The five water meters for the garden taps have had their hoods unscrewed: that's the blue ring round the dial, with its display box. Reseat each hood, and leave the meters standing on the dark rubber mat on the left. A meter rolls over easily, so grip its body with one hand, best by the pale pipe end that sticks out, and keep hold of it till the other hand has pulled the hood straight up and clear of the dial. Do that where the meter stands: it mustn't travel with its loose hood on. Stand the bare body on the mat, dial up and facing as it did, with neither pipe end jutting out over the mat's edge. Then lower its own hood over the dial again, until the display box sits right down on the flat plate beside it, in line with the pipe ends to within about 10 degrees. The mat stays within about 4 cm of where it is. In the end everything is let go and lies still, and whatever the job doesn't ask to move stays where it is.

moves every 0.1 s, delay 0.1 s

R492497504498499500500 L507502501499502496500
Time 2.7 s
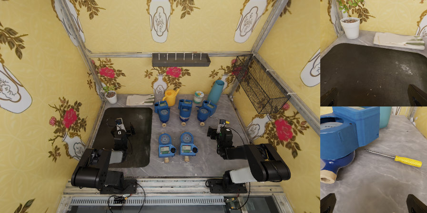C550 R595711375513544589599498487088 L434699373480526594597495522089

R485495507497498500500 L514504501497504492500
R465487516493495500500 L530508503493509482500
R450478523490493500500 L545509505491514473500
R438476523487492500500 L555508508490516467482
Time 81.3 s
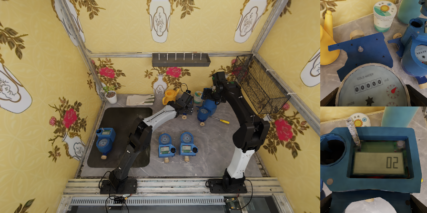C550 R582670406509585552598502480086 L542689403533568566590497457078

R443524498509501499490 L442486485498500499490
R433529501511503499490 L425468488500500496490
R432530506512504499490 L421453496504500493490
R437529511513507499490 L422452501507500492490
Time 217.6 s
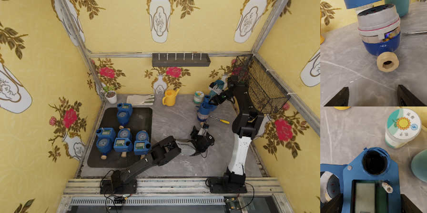C550 R590688418459584534572507569068 L568721380515528595595521479062

R499429495526501488490 L446471517485512500511
R494414495529501487490 L442475522480515500511
R476423491523500489490 L440483520476519501519
R462440488516500492490 L441492514472523504513
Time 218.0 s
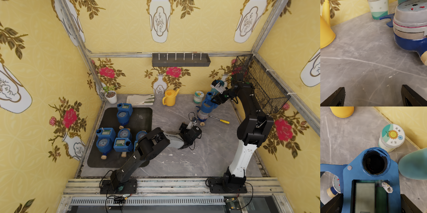C550 R590672413466580550572487569068 L546714386521543588593520468075

R449480492505501496490 L442500505470525506510
R443514497498503499490 L443503499469527507500
R445542505493505501490 L446504491470527507500
R449554511493506502490 L450504486472526506500
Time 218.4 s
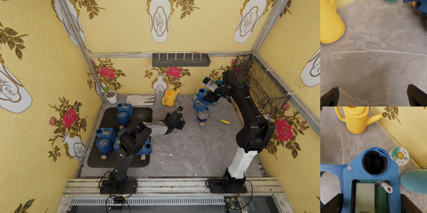C550 R571667408465578552567482572068 L524712395531564570586512450088

R454556519494507503490 L462502482476522505500
R457562526495507503490 L474496482481520503500
R461562527496507503490 L490490483488515500500
R464558525497506503490 L498487485494511498500
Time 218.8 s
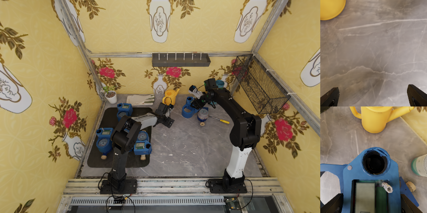C550 R554686409463582543567492574068 L509715395535580549577505437088

R471546522499506502490 L503487486497508498500
R476537522500506502490 L503485491499506497500
R484529519502505501490 L502484493500504497500
R491526515502505501490 L502484495500503497500
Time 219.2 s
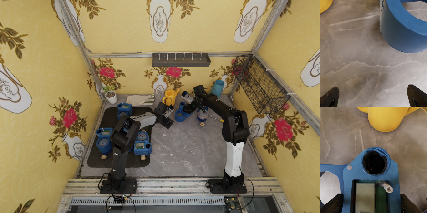C550 R545701411461584538568498574068 L509716393537582543574502432088

R496519512502504500490 L501486496500502498500
R498515510502504499490 L500493498
R498510510502503499490
R499508508502503499490 L499502500
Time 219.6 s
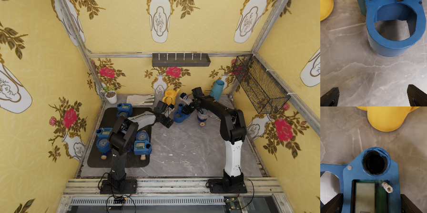C550 R543706413460583539569499573068 L510711391541581542572500430088

R499508507502503499490 L499502501
R499508506501503499490 L500501502
R499508506501503498490 L500501502
R499506506501503498490 L500501502
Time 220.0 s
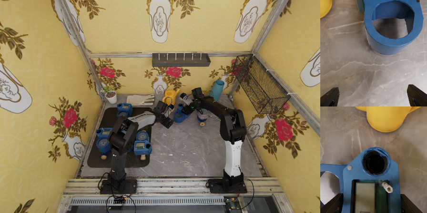C550 R543707414460583539569499572068 L510712391540582542572500430088

R499505506501503498490 L500501502
R499503504
R500500504
R501497503
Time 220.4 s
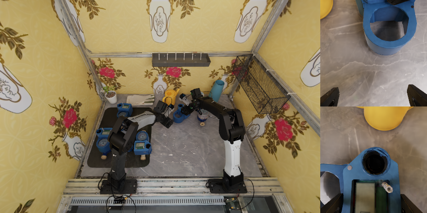C550 R542709414463584540570498571068 L510711391540581542572500430088

R501497502 L500502500
R500497502 L500502501
R500497501 L500502500
R500497501 L500502500
R500497501 L500502500
R500497501 L500502500
R500498501 L500502500
L500502500
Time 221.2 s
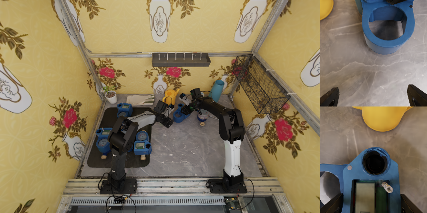C550 R542709415463583541571497570068 L510711391541581542572500430088

L500502500
L500502500
R500503499500499501490
R500507499500499502490 L500502500
R499510499500499503490
R498514498500499504490
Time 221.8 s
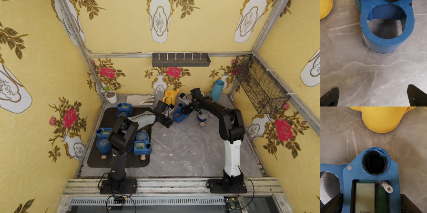C550 R542708416463583542571496570068 L510712391540581542572500430088

R498517495499499503490
R499518495498499502490
R500514496498499502521
R500511497499499502521
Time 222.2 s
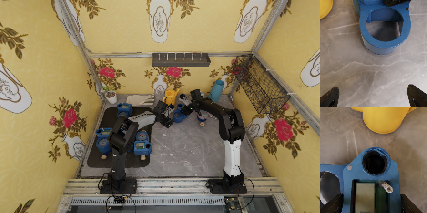C550 R542710416461582543570496571068 L510712391540581542572500430088

R500511495498499501516
R502514492496500500500
R504516490495500500500
R504516490495500500500
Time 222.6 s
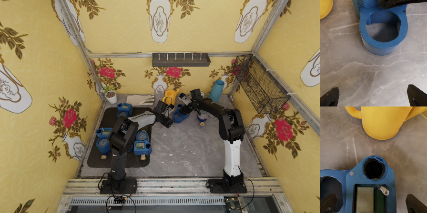C550 R541709417459579545570496571087 L510712391540581542572500430088

R504512489495500499500
R504504492496500499500
R504494493
R506488491
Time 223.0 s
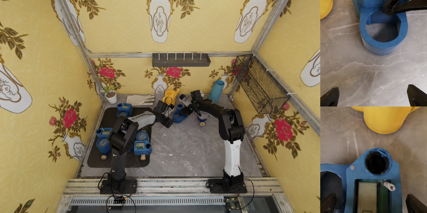C550 R541712415459581543570497571087 L510712391540581542572500430088

R508480490
R510470489
R510460488 L505498503
R509454488 L510496506
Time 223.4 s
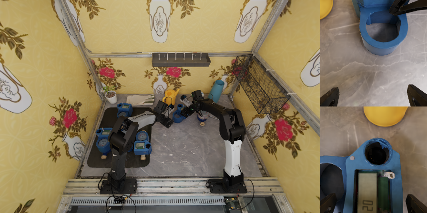C550 R544711413460583540571500571087 L510712391540581542572500430088

R509457488503499501500 L518492511499500501500
R509462488503499501500 L522489511
R515469488506501504500 L524491508
R520475485507503507500 L521497503497500502500
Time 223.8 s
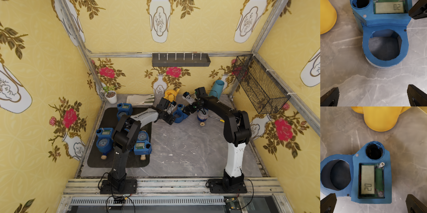C550 R546702411459581542572500570087 L516708397541580544572501431088

R534478480510505511500 L517506501497500502500
R544474483515507514500 L514512501497499502500
R552472482518508516500 L510512501497499502500
R556470483520508517500 L508509501
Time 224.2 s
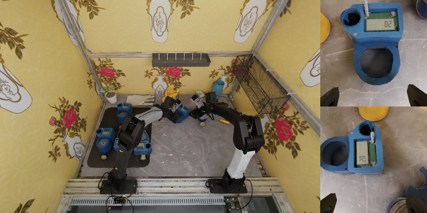C550 R560701403456576548577504564087 L522709399541580543571501430088

R550475485519506515500 L504503500
R544482486517503513500 L502500499
R531490490514501510500 L501500498
R522495492512499507500 L500500497
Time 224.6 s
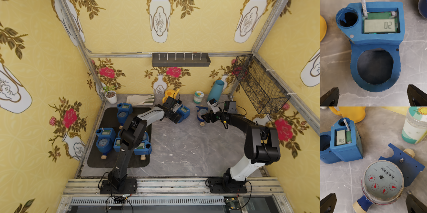C550 R580700396453562562584509554087 L524710400541581543572500431088

R507495503511498504500 L500501497
R496492512511497502500 L500502497
R491492517509497500500 L501501497
R490498516505498500500 L501501498
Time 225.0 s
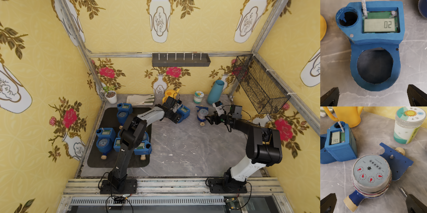C550 R585700396451555568584508554087 L524710400540581542572500431088

R491499511503499500500
R495495509
R498492507503500500500
R499492506
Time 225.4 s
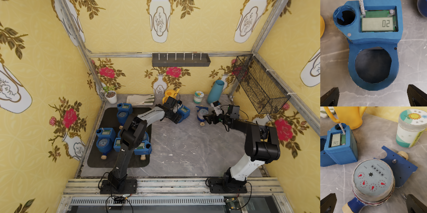C550 R583702398450553568583508555087 L524710399540582542572500430088

R499494505
R499494505
R499494505
R498496504
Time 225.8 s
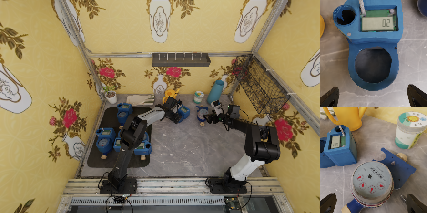C550 R583701399450553568583508555087 L524710399540582542572500430088

R499498502
hold
hold
hold
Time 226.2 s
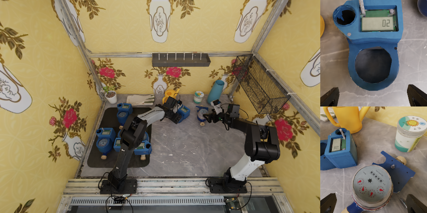C550 R582700400449552569583507556087 L524710399540582542572500430088

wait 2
R498506502 L500501501
R496510504500499499500 L501503501
R492515508 L502510502500501500500
R490518511501498499500 L503518503
R490517514 L505520504499501500500
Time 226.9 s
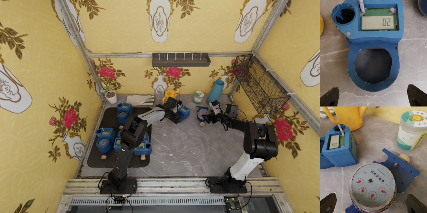C550 R581704401449553567582508556087 L524712399540582541572500430088

R491515516 L507519505
R493510515503500500500 L509513507
R495507513503501500500 L511506510
R497503510503501500500 L514501512
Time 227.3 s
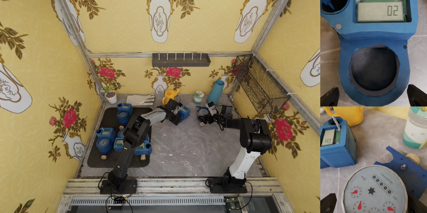C550 R577711404448554566581508558087 L525719401539583540572500430088

R498501508503501500500 L516501513
R499500506 L516503512
R499499504 L514505511
R500499502 L511507507
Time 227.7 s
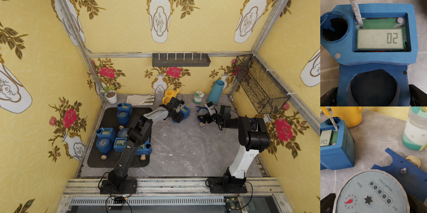C550 R577712406448553567582507557087 L531718407541581542571500430088

R499498501 L509507505498501502500
R499499501 L506507501497501502500
L503506499498501502500
L501506497498500502500
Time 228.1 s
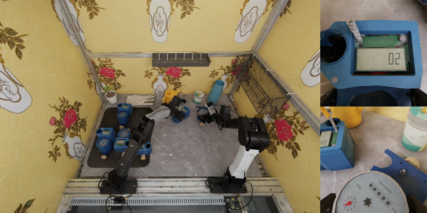C550 R576711406448552568582507557087 L534719410541581542571500430088

L500505496
L500505496
L500504496
L500504496
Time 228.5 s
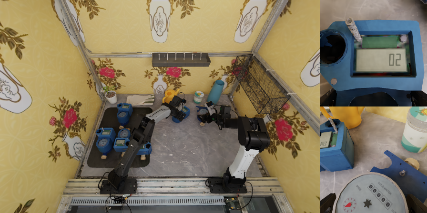C550 R576711407448552568582506557087 L534719410541581542571500430088

L500504496
L500504497
L500504497
L500503498
L500503498
L500503498
L501502498
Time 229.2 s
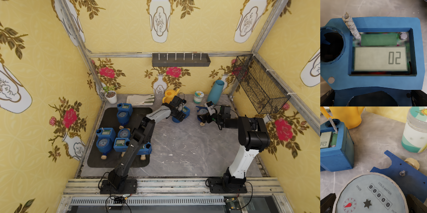C550 R576711407448552568582506557087 L534720410540582541572500430088

hold
hold
R500501499500500500470 L500501499499501500483
R501501499500500500470 L500501499499501500483
R500501499500500500481 L500501499499501500486
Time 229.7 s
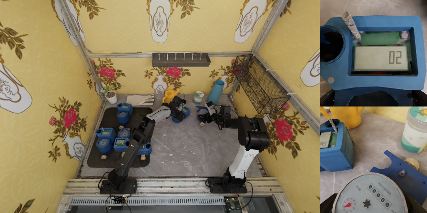C550 R576711407449552568582506557078 L534720410539582541572501430087

R500501499500499500481 L500501499499501500486
R500501499500499500481 L500501499499501500486
R500496499 L500497499
R500491498 L500494499
R500478496 L500486499
